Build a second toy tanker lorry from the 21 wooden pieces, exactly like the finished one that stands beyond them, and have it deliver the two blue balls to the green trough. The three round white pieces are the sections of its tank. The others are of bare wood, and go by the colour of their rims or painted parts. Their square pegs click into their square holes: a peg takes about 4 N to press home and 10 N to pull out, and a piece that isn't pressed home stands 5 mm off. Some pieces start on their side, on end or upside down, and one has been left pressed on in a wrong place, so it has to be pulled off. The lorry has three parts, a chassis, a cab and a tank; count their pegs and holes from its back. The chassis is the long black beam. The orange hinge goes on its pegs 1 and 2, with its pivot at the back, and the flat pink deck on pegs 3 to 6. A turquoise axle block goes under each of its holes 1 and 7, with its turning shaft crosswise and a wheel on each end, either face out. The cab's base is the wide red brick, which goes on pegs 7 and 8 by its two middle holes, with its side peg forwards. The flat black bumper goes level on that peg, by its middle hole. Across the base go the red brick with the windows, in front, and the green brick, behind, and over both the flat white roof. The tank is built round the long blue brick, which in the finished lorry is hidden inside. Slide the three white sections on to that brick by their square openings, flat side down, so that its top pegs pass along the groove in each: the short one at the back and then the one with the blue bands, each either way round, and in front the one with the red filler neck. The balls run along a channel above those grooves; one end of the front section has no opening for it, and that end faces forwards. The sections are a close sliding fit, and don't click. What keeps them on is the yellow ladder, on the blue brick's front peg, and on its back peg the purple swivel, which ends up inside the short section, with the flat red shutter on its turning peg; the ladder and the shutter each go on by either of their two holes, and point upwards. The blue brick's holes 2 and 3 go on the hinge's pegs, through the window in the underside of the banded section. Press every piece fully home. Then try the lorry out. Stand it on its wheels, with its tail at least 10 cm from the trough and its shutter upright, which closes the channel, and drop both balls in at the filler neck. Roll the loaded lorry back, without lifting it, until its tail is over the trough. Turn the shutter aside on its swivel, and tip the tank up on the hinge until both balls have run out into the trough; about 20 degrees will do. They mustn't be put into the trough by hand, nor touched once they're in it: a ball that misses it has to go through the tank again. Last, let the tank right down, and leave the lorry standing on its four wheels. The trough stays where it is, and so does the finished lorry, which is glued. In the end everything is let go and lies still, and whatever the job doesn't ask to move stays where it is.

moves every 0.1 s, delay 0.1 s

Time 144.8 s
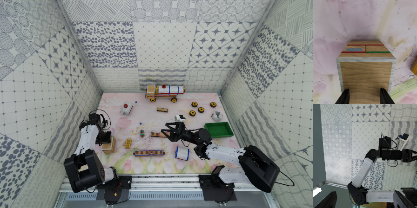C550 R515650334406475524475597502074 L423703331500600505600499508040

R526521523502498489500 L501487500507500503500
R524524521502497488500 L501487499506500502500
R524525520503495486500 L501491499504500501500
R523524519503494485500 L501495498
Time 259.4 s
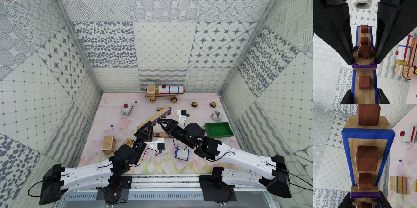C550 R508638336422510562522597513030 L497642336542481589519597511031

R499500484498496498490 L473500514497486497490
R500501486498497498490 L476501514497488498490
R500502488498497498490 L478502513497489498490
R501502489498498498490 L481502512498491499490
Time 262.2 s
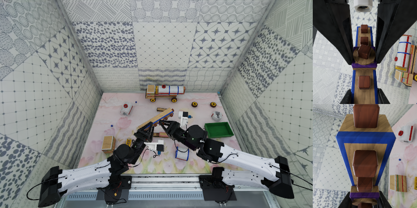C550 R509638335423511563522597510030 L498641334546481587520597511031

R489499489500493498490 L453503525494468496490
R489498487500495499490 L450503527494467496490
R489499486498492497490 L450502526494467496490
R489500485496489496490 L450502525494468496490
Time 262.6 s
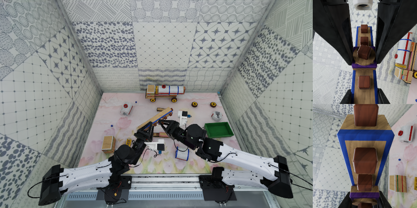C550 R509638335424511564523597510030 L498641335545481587520597511031

R489500484498486498490 L450503525494468496490
R489499483500484500490 L451503525494468497490
R489499484503488502490 L451504525493468497490
R490498484505491504490 L452504524493469497490
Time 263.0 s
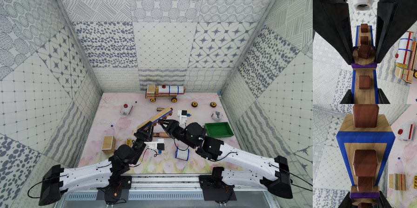C550 R509638335422513561523597510030 L497641335544481588521597511031

R490498484502492502490 L452503524494469497490
R490499484499492499490 L452503523494469496490
R494499485499494498490 L461502520495476496490
R496499487499496498490 L467501517496481497490
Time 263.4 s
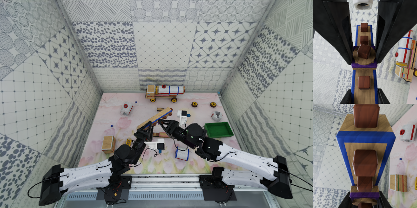C550 R509638335422511561522597511030 L497642335543481588520597511031

R497500488499497498490 L472501515497485498490
R497498488500496499490 L472501515497485498490
R499499490500497499490 L476501514497487498490
R500499491500497498490 L479501513498488498490
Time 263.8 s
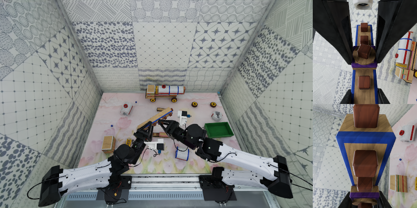C550 R509638335423510562522597511030 L497641335545481587520597511031

R500500492500498498490 L482501511498490499490
R501501493 L484501510499491499490
R501501494500499498490 L486501509499493500490
R502502495 L488502509499494500490
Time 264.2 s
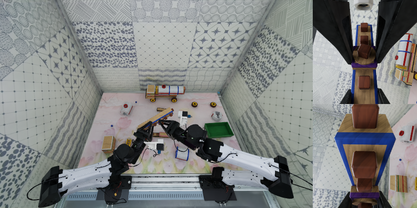C550 R509638335423510563522597511030 L498641335547480586521597511031

R502504495 L489502508499494501490
R501504496 L488503508499493501490
R500505496 L488502508499492501490
R500505496 L487502509499492501490
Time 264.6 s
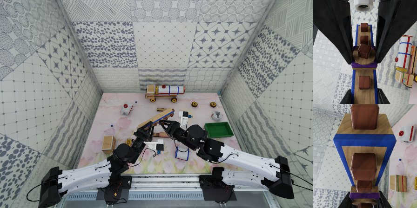C550 R510638334423510563522597511030 L498641335549480585521597511031

R500505497 L487502509499492501490
R500505497 L487502509499492500490
R500504496 L487503508499492500490
R500505496 L487502508499491500490
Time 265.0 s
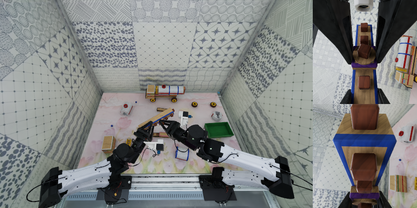C550 R510638334423510563522597511030 L498641335549480585521597511031

R500504496 L487503508499491501490
R500504496 L487503508499492501490
R500505496 L487503508499492501490
R500505496 L487502508499492500490
R500505497 L487503508499491500490
R500505497 L487503508498491500490
R494504497499496498490 L479503510497484499490
R489503498499494498490 L471504511495476498490
R488502495499492498490 L464504516494472498490
